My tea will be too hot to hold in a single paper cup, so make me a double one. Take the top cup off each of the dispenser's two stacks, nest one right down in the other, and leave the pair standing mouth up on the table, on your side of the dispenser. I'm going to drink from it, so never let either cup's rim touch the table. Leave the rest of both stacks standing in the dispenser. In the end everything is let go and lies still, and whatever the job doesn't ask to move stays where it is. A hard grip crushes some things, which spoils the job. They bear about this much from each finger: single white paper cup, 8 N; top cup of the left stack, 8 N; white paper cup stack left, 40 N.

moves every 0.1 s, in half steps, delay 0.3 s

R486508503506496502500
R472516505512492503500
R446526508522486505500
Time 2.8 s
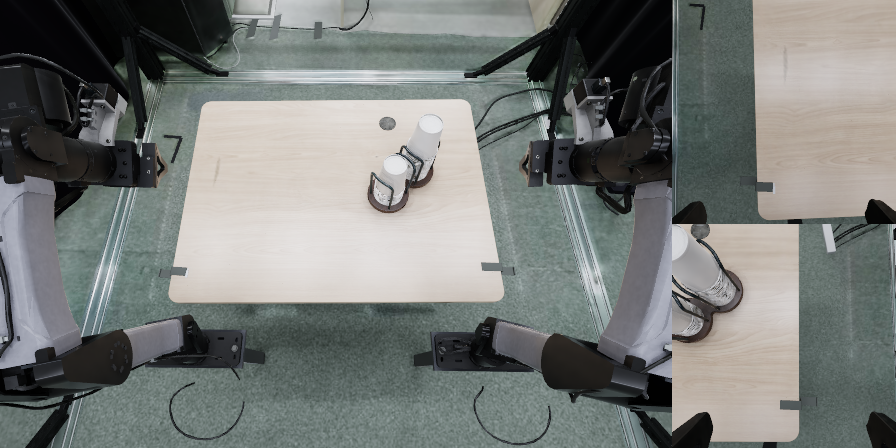C567 R590628333502586551600498500092 L414631335503588547600499496092

R427520515536482506500
R435504521538486508500
R433500529543486510495
R432502537545486512495
R427508533543484514500
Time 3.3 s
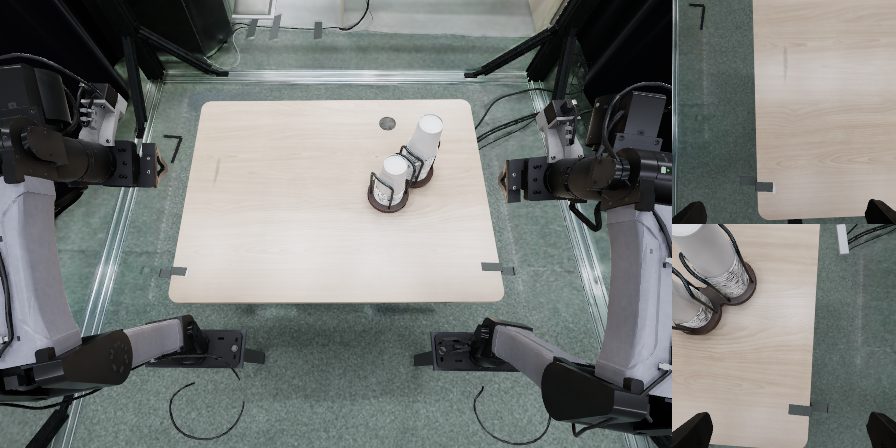C567 R583638332497585553600498508092 L414631335503588547600499496092

R423504534545484514500
R422498538549484516500
R424496536547484516500
R428494535549486516495
R426490539551486516495
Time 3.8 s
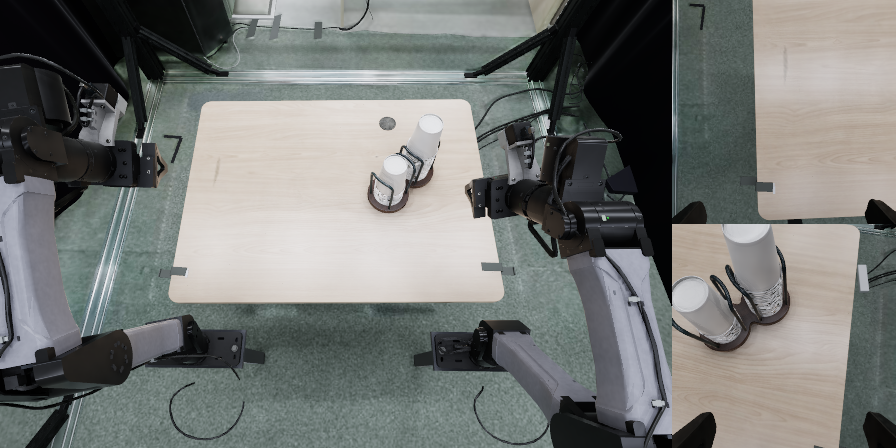C567 R570646334487574566598500519088 L414631335503588547600499496092

R430488535549488516500
R432486539549490516500
R432486543549490516500
R432486543547490516500
R452472538539496514500
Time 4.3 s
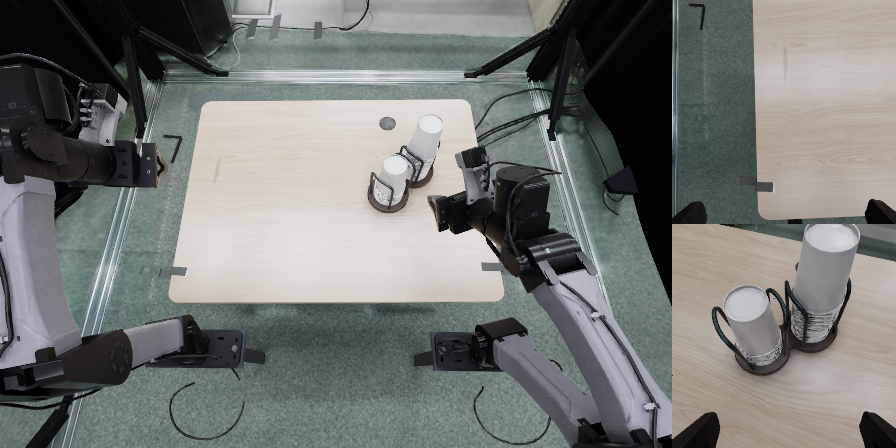C567 R553657336471559575594501535084 L414631335503588547600499496092

R464468546529500511500
R474468549518502509500
R476480547512502505500
R478480541508502506500
R478468537512502507500
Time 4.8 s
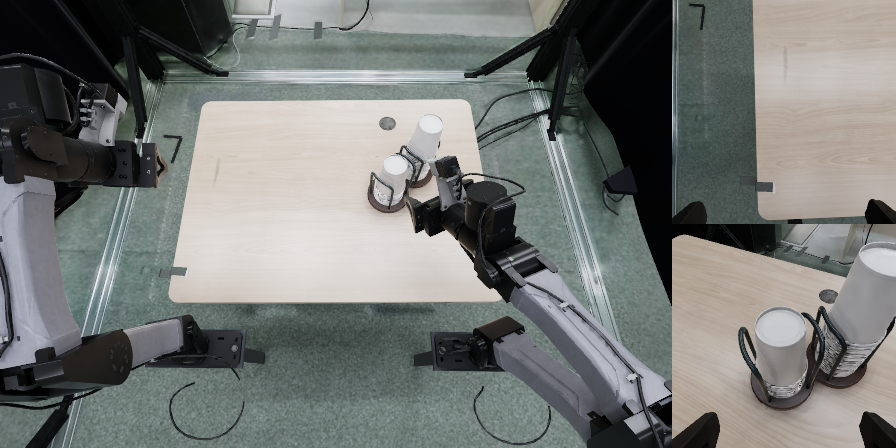C567 R544662340465549580591499541084 L414631335503588547600499496092

R480458535514502507500
R480454535514502507500
R480452535514502507500
R482456535512502507500
R481458533512502507500
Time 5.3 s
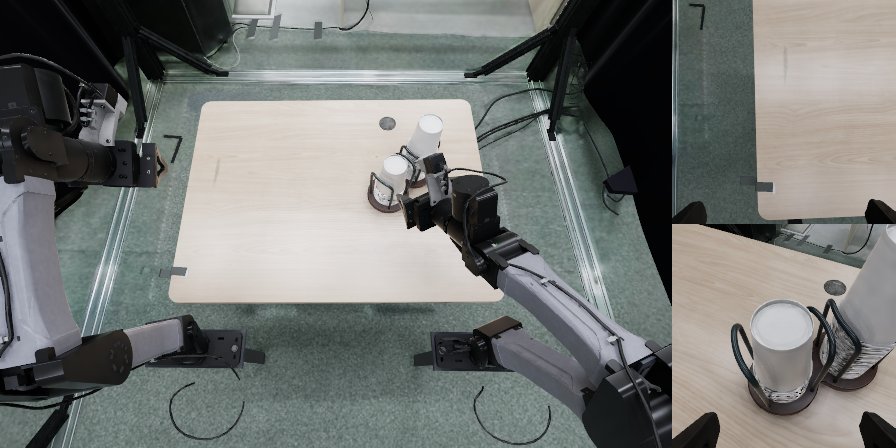C567 R542668344465553577591499542084 L414631335503588547600499496092

R483456529512502507500
R485454525514502509500
R489452523514502509500
R489452521514502509500
R489454521514502509500
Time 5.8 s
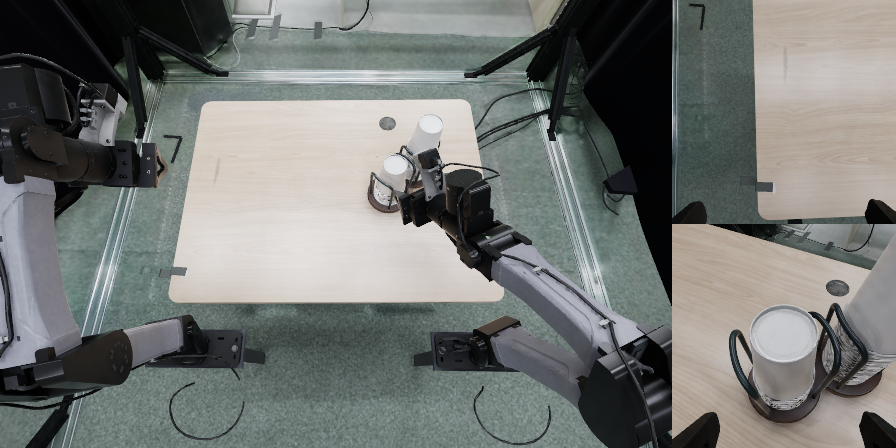C567 R540669347466554577591498542084 L414631335503588547600499496092

R489454519514502509500
R491458516512502507500
R495472512508502506500
R498486506
hold
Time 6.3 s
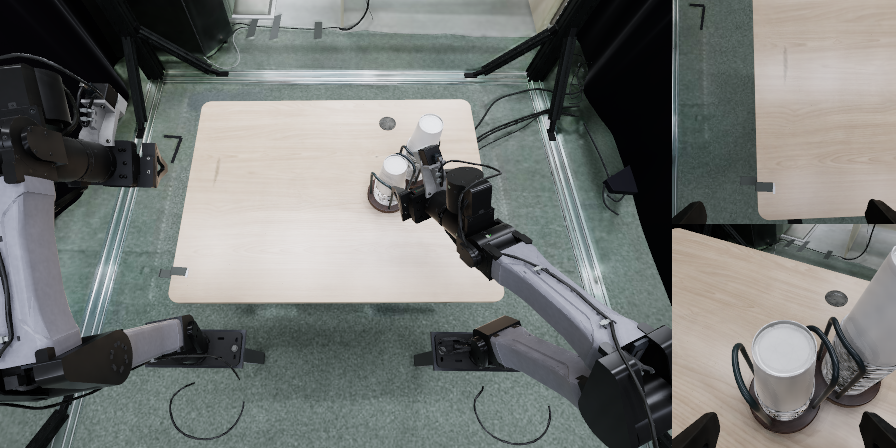C567 R539665349464550579591499541084 L414631335503588547600499496092

hold
hold
hold
hold
R494512508496498496500
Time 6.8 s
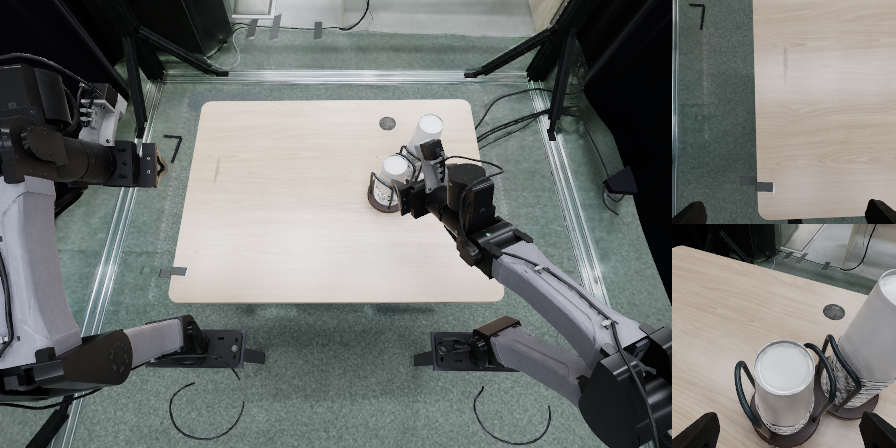C567 R539662350464547581591500541084 L414631335503588547600499496092

R489520519492498494500
R481532531488498493500
R479534533488500493500
R481532531488500493500
R487524523492500494500
R493518518492500496491
R495520514494500496491
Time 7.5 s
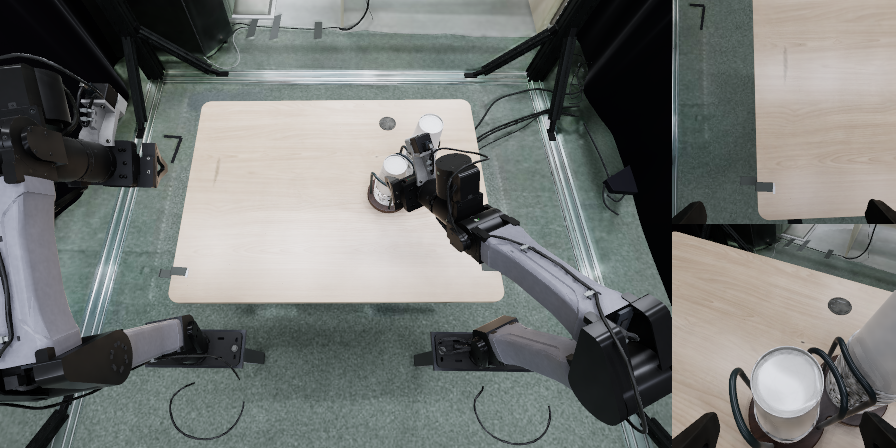C567 R536667354465553577591499541084 L414631335503588547600499496092

R495520514492500496495
R495522512492500496500
R495518512494500498500
R494520510494500496500
R494520510492500496500
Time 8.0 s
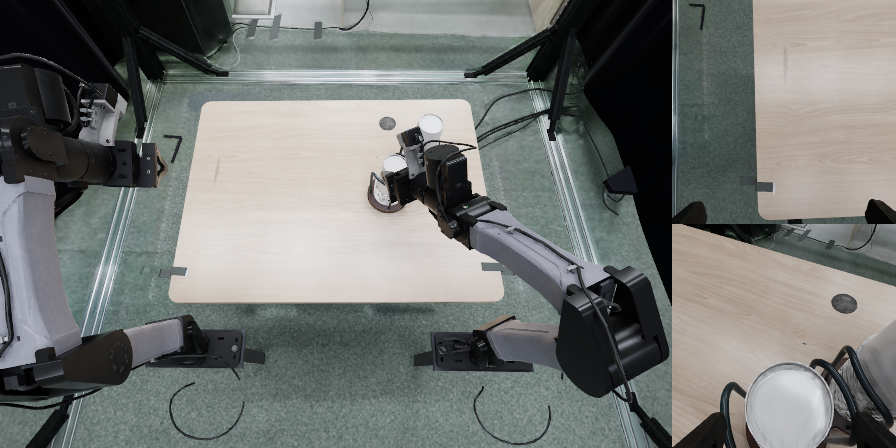C567 R533670359467557575591499541075 L414631335503588547600499496092

R496516508494500498500
R500512502
R502512496
R502514496
R502514496
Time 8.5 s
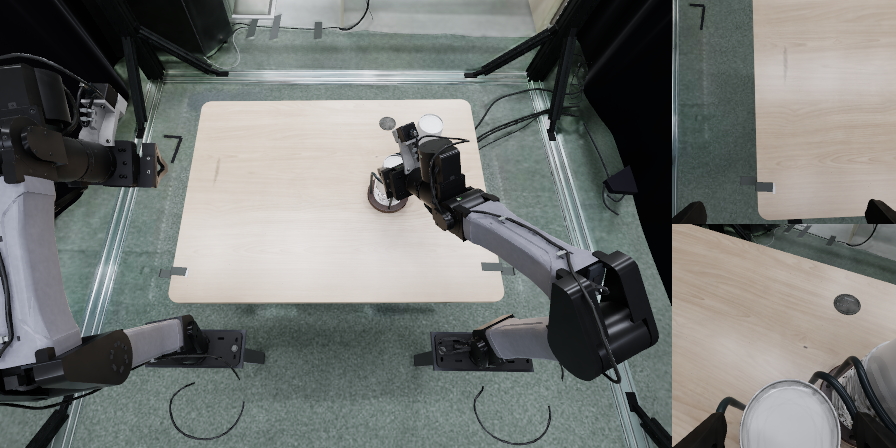C567 R532671362467558575591499541075 L414631335503588547600499496092

R502514496
R502512496
R502512496
R502508496
R502508496
R502508496
R502506496
R502506496
R502506498
R502504498
hold
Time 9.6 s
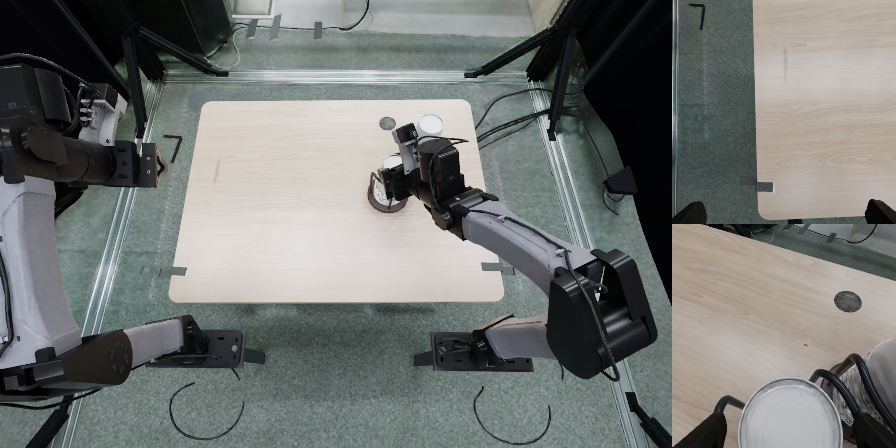C567 R532672361467559574591499541075 L414631335503588547600499496092

hold
hold
R502500500500500500480
R502500500500500500480
R500500500500500500489
hold
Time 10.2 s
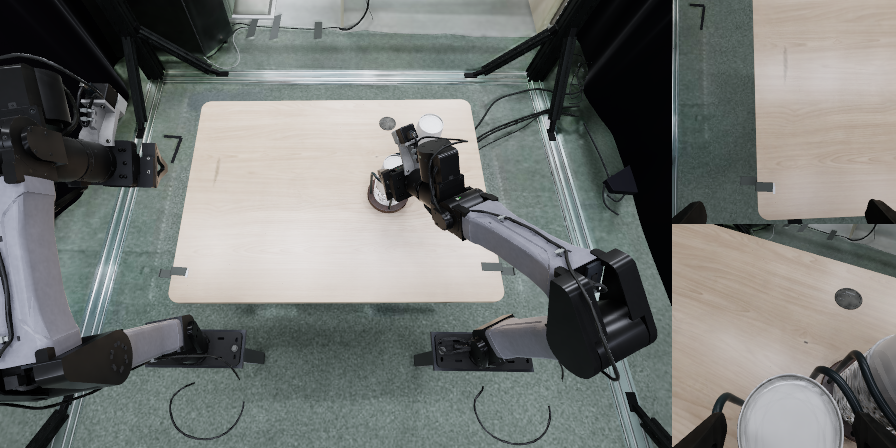C567 R532673361467560573591499541066 L414631335503588547600499496092

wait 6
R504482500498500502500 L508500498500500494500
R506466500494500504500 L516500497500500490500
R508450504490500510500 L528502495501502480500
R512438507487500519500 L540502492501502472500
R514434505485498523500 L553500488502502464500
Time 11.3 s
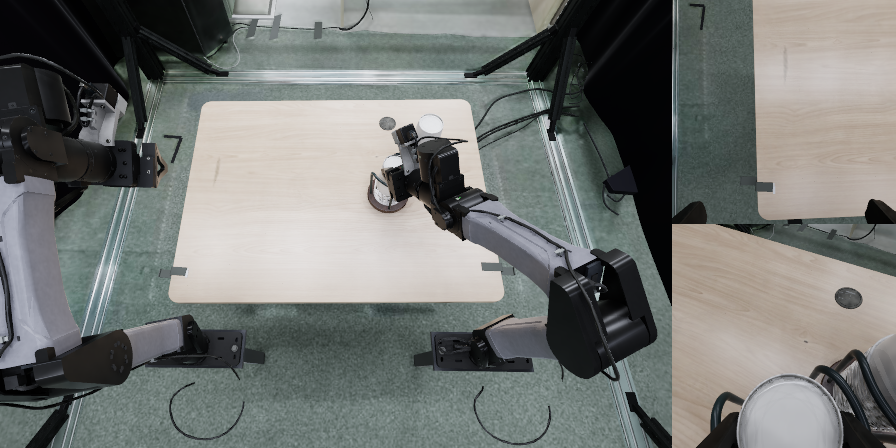C567 R533673361468560573591499541057 L414631335503588547600499496092

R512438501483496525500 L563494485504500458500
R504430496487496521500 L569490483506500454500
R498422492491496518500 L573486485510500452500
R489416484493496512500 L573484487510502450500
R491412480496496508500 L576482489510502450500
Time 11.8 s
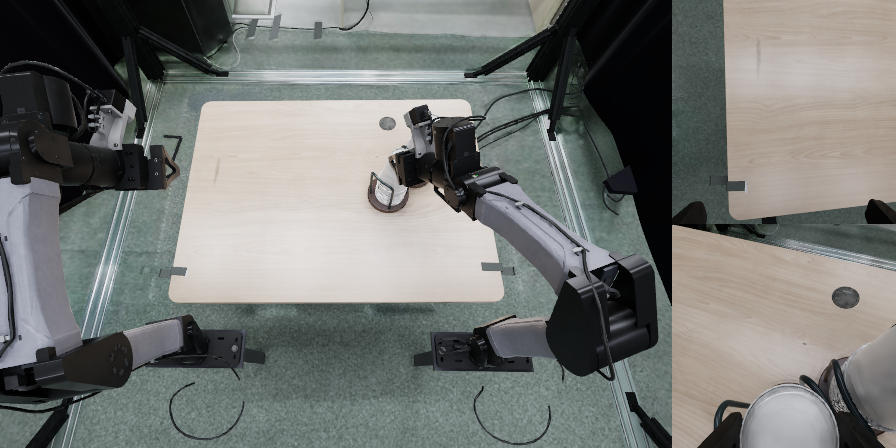C567 R537664364463564568592512538056 L421634333519587545598481497092

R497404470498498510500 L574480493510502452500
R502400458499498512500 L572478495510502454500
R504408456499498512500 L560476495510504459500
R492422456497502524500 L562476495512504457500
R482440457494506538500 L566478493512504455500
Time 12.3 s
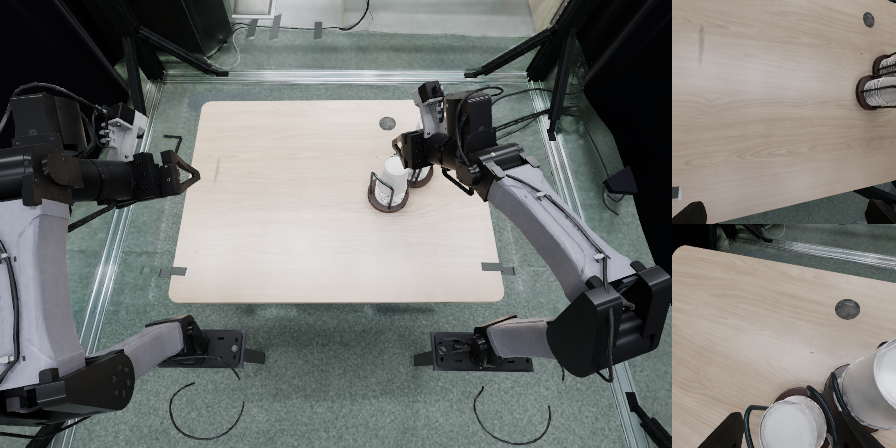C567 R536650363460564566591518537056 L433635330540579546590456498092

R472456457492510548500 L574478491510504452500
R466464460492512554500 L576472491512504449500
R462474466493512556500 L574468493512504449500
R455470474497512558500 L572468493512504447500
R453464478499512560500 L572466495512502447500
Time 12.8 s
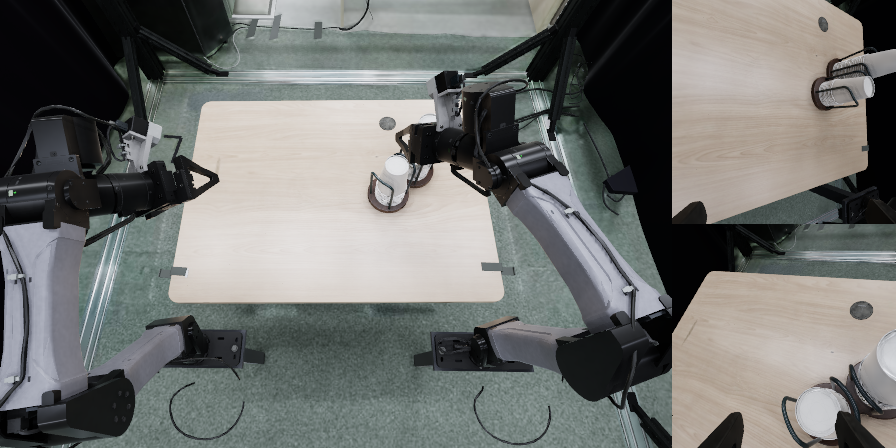C567 R535641357454559566588536530056 L443636328557567547577437498092

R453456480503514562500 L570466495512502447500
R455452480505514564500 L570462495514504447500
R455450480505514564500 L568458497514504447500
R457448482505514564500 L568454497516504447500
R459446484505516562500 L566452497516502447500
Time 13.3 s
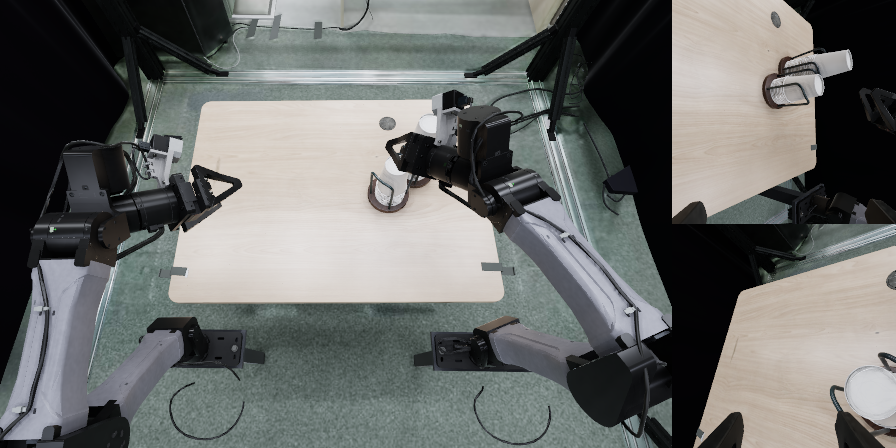C567 R529642352446551567578561517056 L454638325571551548559420498092

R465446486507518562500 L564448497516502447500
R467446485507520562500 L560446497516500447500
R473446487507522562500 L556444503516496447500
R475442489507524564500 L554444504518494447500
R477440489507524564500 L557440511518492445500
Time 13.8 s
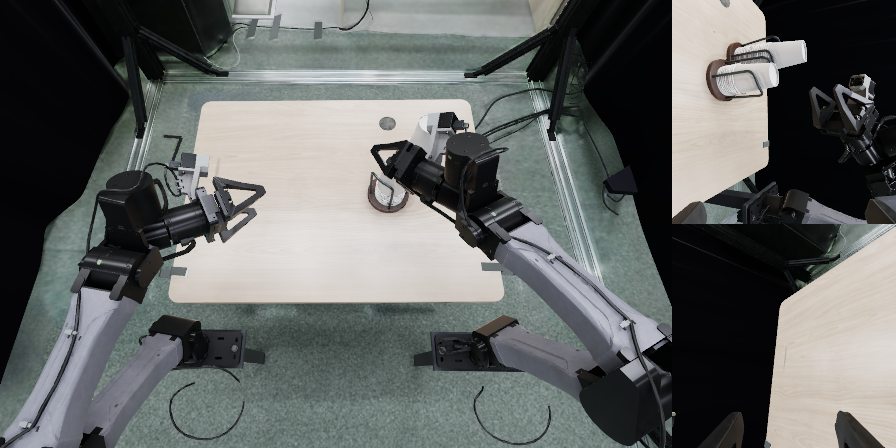C567 R520642347437534570552585505056 L469640322585527546532405497092

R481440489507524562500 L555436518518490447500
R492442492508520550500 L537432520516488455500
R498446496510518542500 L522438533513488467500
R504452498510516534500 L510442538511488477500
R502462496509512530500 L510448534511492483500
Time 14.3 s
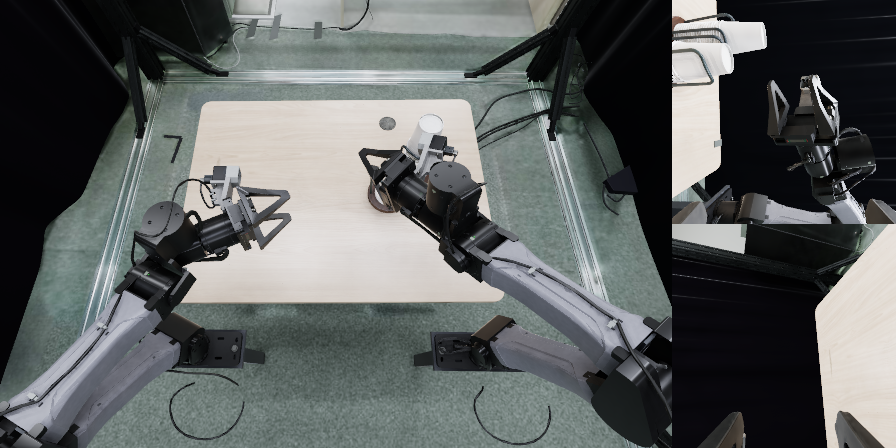C567 R513640343438519576525597496055 L482640321589506544508400497092

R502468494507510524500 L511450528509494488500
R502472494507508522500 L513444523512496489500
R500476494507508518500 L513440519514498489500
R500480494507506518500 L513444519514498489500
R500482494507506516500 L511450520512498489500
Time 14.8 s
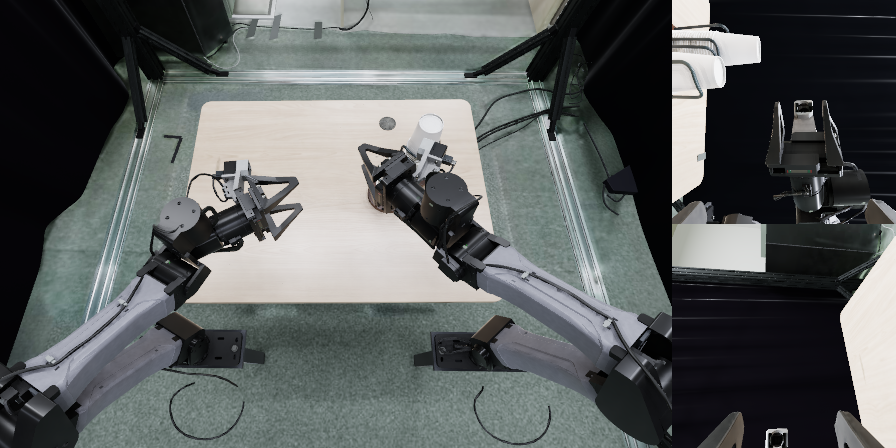C567 R512637343441511580512599495055 L484640327587504548504400501092

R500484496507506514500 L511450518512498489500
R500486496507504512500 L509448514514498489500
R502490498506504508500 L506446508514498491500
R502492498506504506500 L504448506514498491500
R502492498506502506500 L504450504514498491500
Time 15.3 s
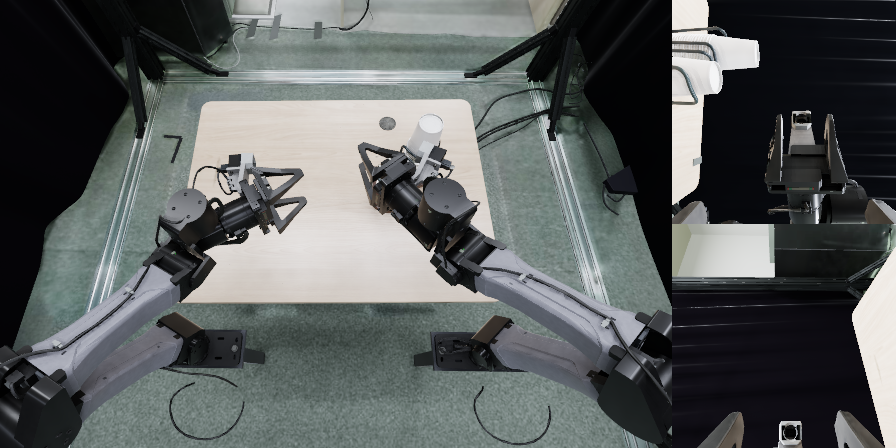C567 R511635343442507581506600495055 L486640330587504549503400502092

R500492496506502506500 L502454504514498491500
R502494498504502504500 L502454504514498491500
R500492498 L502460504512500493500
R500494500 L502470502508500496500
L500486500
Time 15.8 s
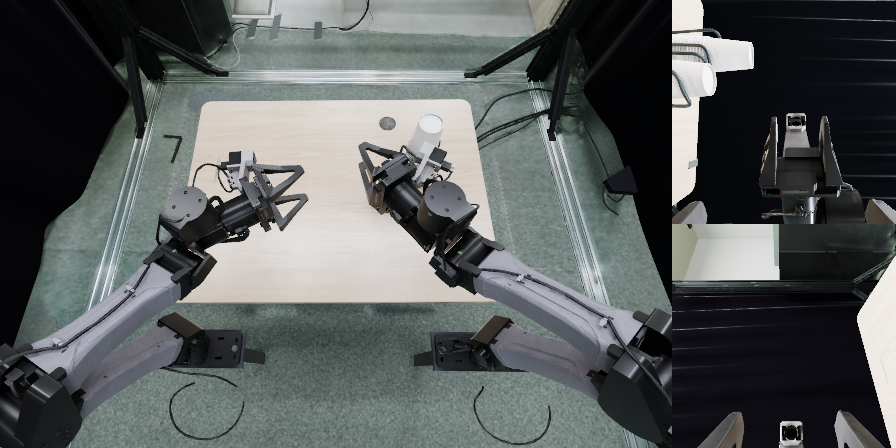C567 R511635342443505582503600497055 L486637331587502549502400500092

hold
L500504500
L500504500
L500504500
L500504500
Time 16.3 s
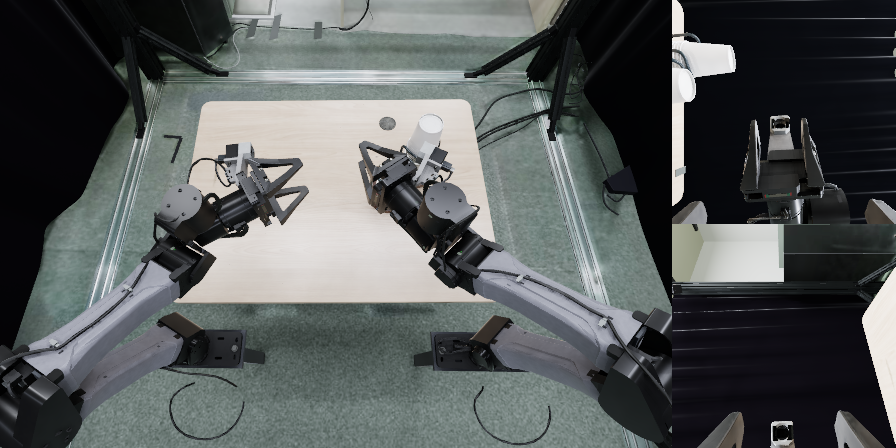C567 R511634342443503582502600498055 L486632331587497549499400496092

hold
L500504500
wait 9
R504506500502498494500
R508508500503498488500
R516516499509496476500
R524522497512496463500
R532526495516494455505
R536526492518492449505
R534530490520490447505
R534534490519490443500
R532538489519490443500
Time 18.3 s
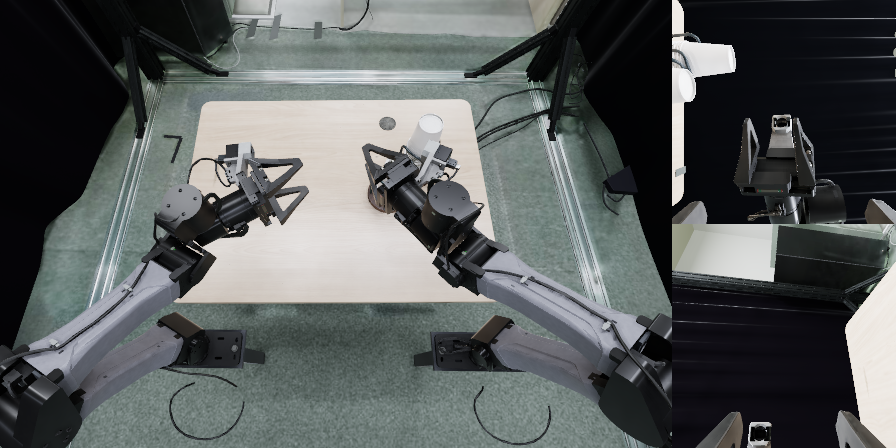C567 R515636343444507583517599502058 L486633331587497549499400496092

R532536489519490441500
R534534488519488443505
R534534490519488441505
R536534490519488441505
R534536488517488441500
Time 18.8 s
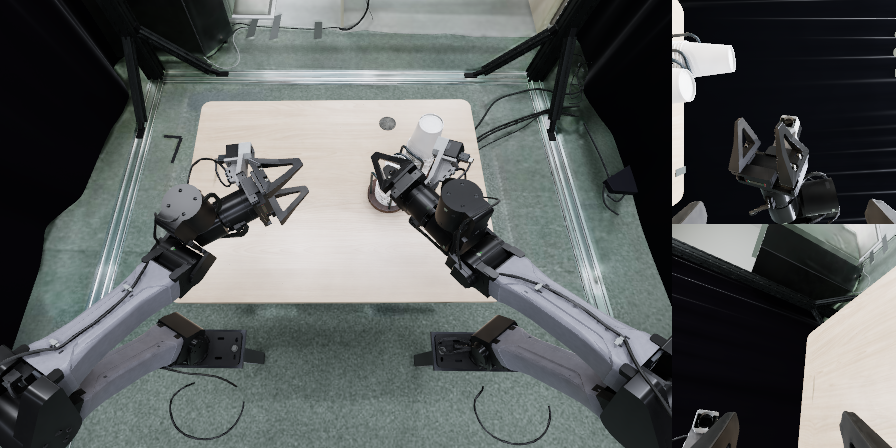C567 R522641343446517582548586515063 L486633331587497549499400496092

R534536488517488443500
R534536488517490443500
R534536488519490443505
R536534488519490443505
R538532492519490443506
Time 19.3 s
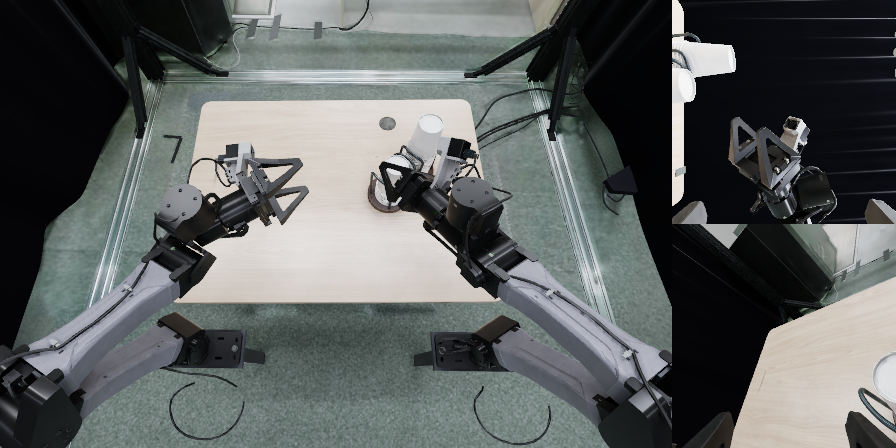C567 R528646343449525582572564525068 L486633331587497549499400496092

R540530492519490443500
R538532494519490443500
R538534494517490443500
R536538500515492443505
R534538506515492443505
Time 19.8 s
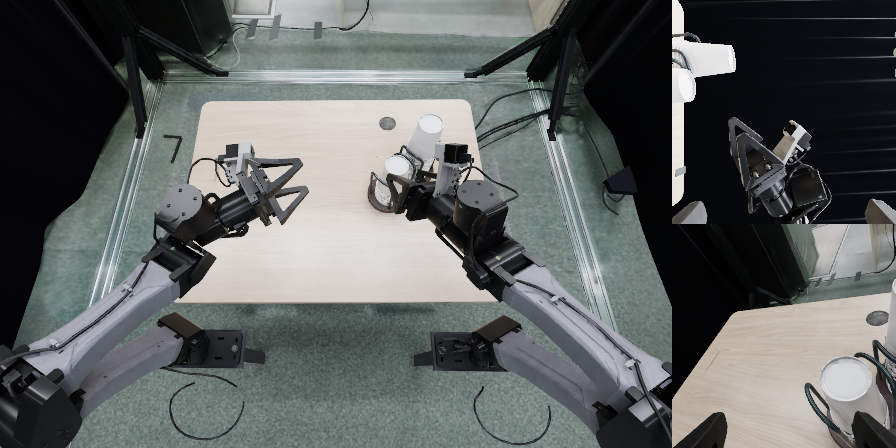C567 R534651342454532583586538533075 L486633331587497549499400496092

R523538515508494454500
R515538523500496464500
R507536528495498474500
R505518528495500482500
R505498526499502488500
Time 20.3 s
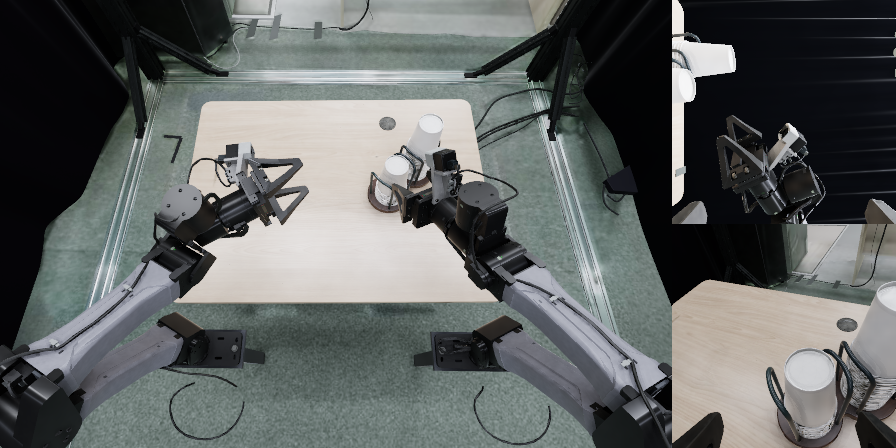C567 R537657343459538583591509541079 L486633331587497549499400496092

R505484526504502492500
R505486526504502494500
R503492526502502494500
R503492526500502494500
R505484522504502494500
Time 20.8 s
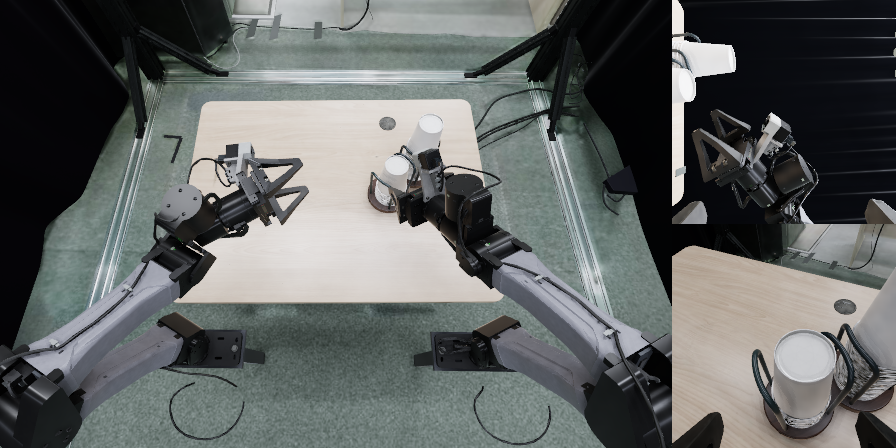C567 R537664346462547579591503542079 L486633331587498549499400496092

R507480518504502496500
R509480514506502498500
R509482514
R509482514
R509482512
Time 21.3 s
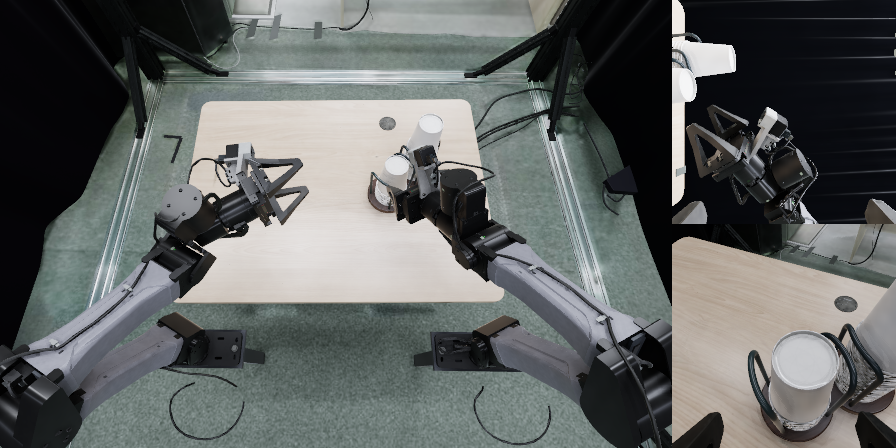C567 R536666348462549578590501543079 L486633331587498549500400496092

R506484510
R502488506
R502494504
hold
hold
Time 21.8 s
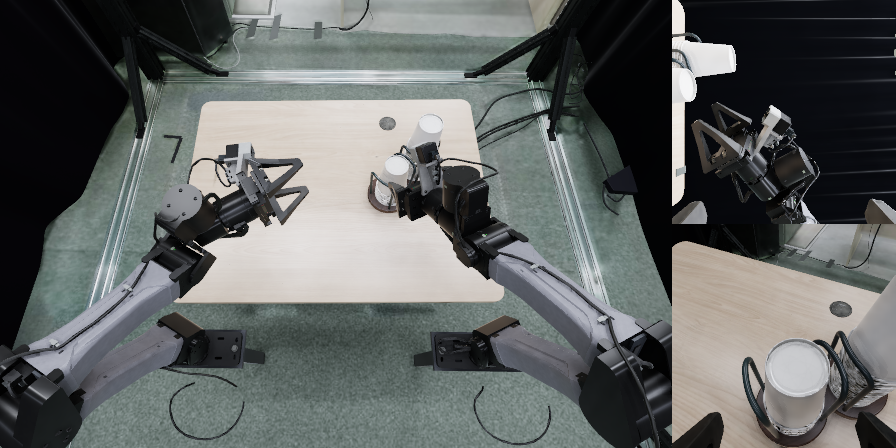C567 R537664349463548580591500542079 L486633331587498549500400496092

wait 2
R496510508496500498500
R495518518492500496500
R491528530488500495500
R492530534488500495500
R489528533490500496500
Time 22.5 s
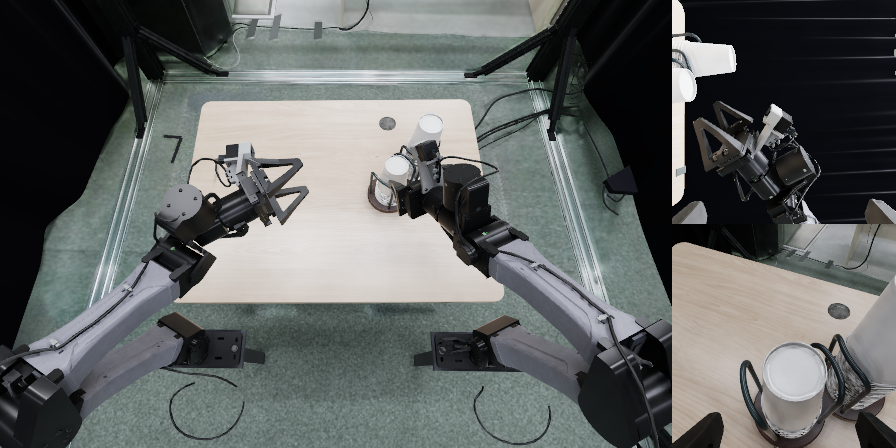C567 R537664351464549579591499542079 L486633331587498549500400496092

R493520520494500498500
R491516514494498498495
R491512514496498498495
R491510516
R493514512496500500500
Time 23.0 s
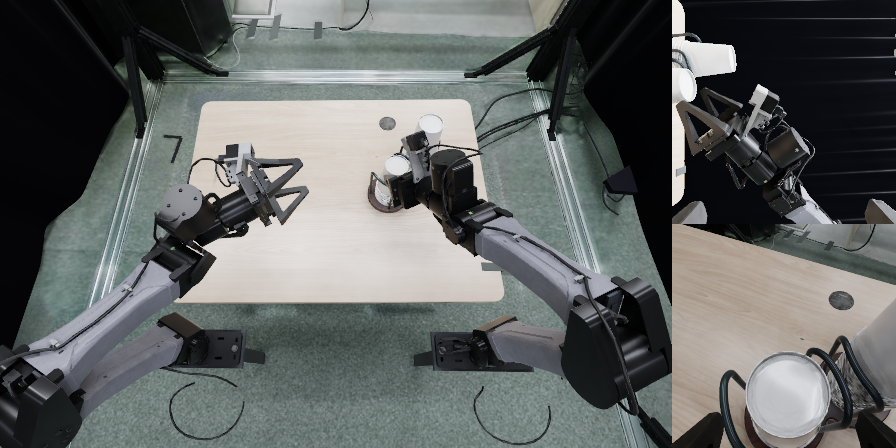C567 R536670356466556576591499541079 L486633331587498549500400496092

R493512512496500500500
R491510514
R491508514496500500500
R494508508
R496504504
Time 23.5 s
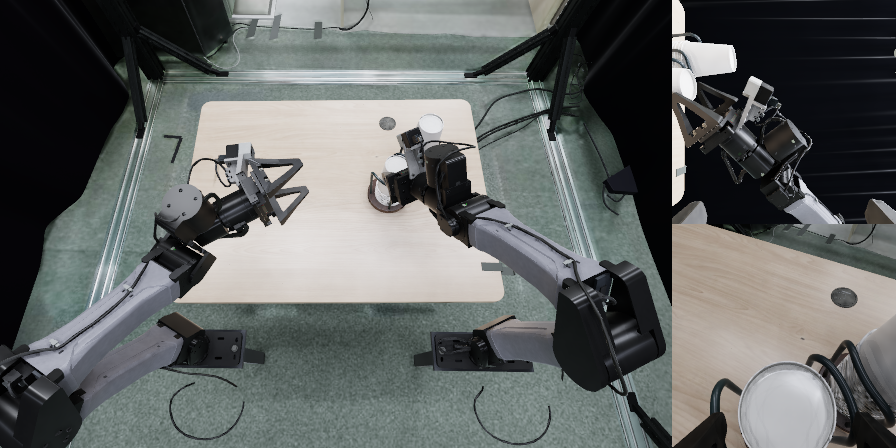C567 R534672359467558574591499541075 L486633331587498549500400496092

R498504498
R498506498
R498506498
R498504498
R498504498
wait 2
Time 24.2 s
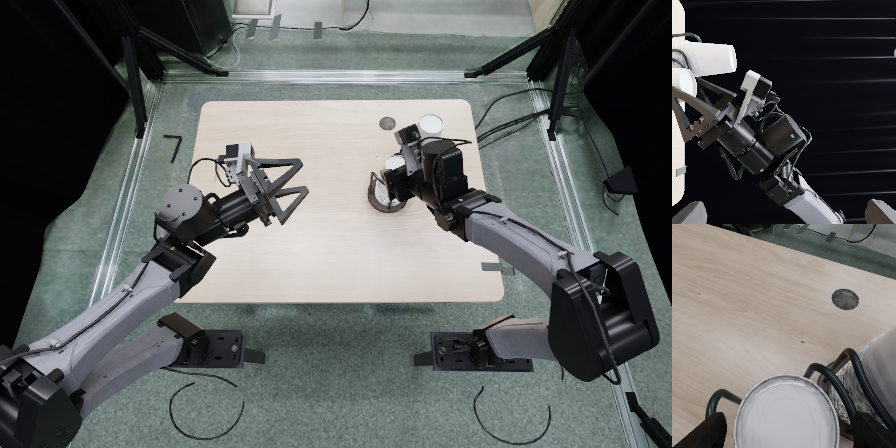C567 R534673361467559574591499541075 L486633331587498549500400496092

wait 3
R500500500500500500479
R500500500500500500479
R500500500500500500490
hold
hold
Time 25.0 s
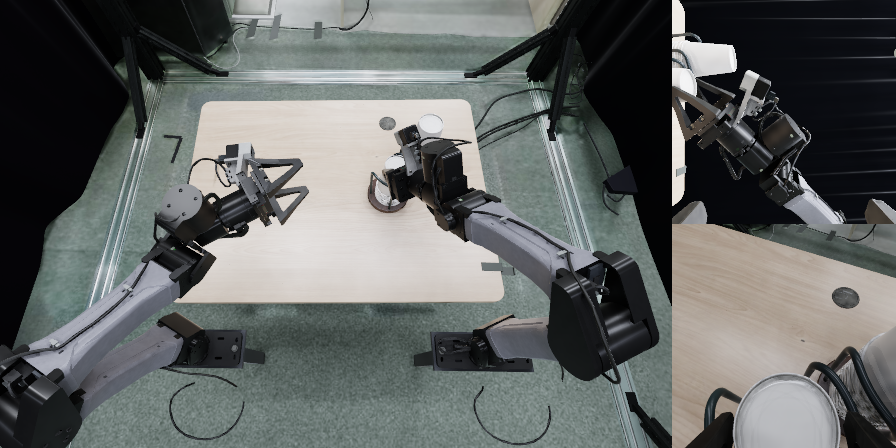C567 R534673361467559574591499541061 L486633331587498549500400496092

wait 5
R500500500500500500507
R500500500500500500507
R500500500500500500505
hold
hold
hold
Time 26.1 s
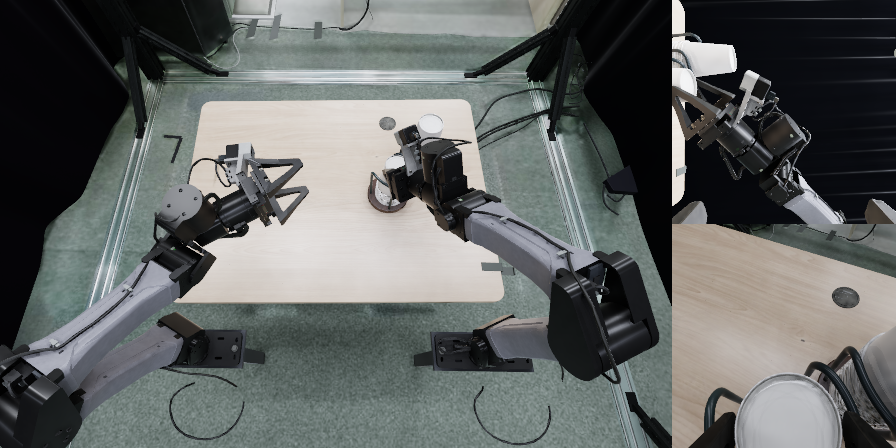C567 R534673361467559574591499541063 L486633331587498549500400496092

R500500500500500500491
R500500500500500500491
R500500500500500500495
hold
hold
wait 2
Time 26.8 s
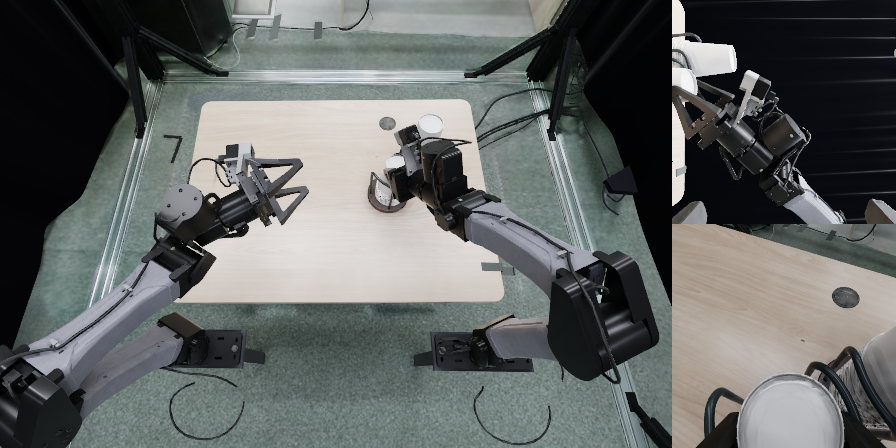C567 R534673361467559574591499541057 L486633331587498549500400496092

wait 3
R500486500498500502500
R502472500498500504500
R506456504494500508500
R510446504491500512500
R512442503489500519500
R512446499487498521500
R512456497487498519500
R510460500489498517500
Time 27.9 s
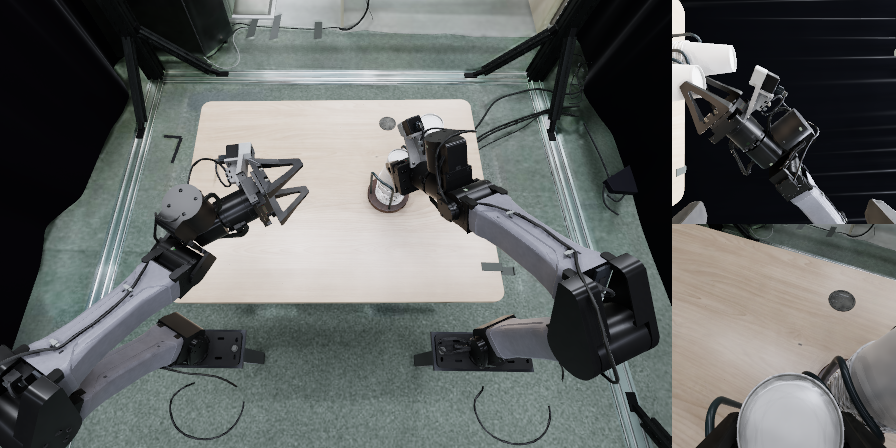C567 R535668363467561572591502540057 L486633331587498549500400496092

R506470498495500512500
R504480496498500508500
R504488496
R502488496
R502488496
